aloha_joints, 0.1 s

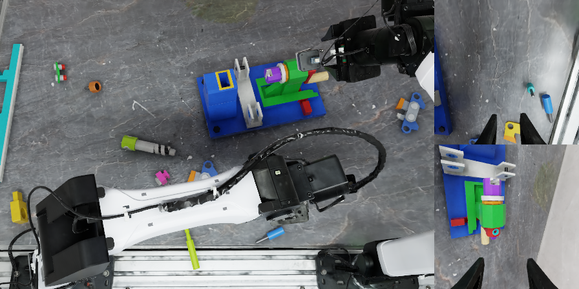R joints 6 92 82 -50 -17 -97, 390 -215 203, 43 34 -83, 83 20 51, 48. L joints -75 117 97 -53 -7 10, 144 -138 109, 20 -26 -94, -98 -14 -16, 27. Camera 3 6 815, 32 -1 -95, -1 -100 1
[-1.306, 2.036, 1.688, -0.932, -0.128, 0.166, 0.28, 0.111, 1.602, 1.433, -0.881, -0.290, -1.685, 0.51]

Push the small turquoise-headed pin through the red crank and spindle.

[-1.313, 2.066, 1.679, -0.943, -0.057, 0.108, 0.29, 0.113, 1.604, 1.430, -0.878, -0.293, -1.683, 0.51]
